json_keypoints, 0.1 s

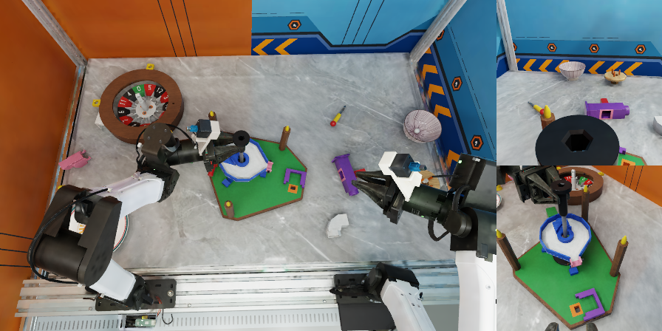R 212 -213 275, 51 75 -42, 83 -55 1, 15. L 335 33 200, 15 -99 -1, -99 -15 -1, 20. Camera 33 21 837, 36 -1 -93, -3 -100 0
{"right": {"points": [151.2, -303.4, 325.6, 197.2, -203.2, 275.2, 226.5, -222.6, 275.6]}, "left": {"points": [317.5, 151.5, 201.0, 315.7, 29.8, 199.8, 355.3, 35.8, 200.2]}}

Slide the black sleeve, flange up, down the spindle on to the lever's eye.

{"right": {"points": [151.1, -303.4, 325.6, 197.3, -203.3, 275.3, 226.3, -222.4, 275.6]}, "left": {"points": [317.3, 152.2, 198.2, 317.1, 30.8, 196.5, 353.3, 36.3, 196.7]}}
